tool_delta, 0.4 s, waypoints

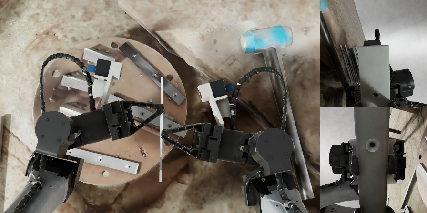R 14 822 173, -99 -3 16, 1 97 24, 23. L -5 811 217, 97 -6 25, 0 -97 -25, 23. Camera 1049, 0 96 27, 100 0 0

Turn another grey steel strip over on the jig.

R500500501501500500517 L500501500500500500477
